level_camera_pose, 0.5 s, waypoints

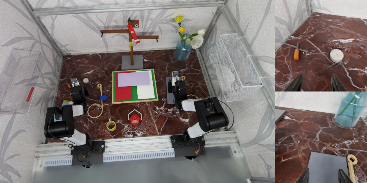R 237 897 541, -2 41 91, 99 -12 8, 47. L -409 907 495, -39 44 81, 91 4 41, 47. Camera 987, -1 89 45, 100 1 0
R559724385498541591599488508047 L398727374461544581591504541047

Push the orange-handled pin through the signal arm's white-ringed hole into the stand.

R546714392493530595599491510000 L383730379455550574586501552036
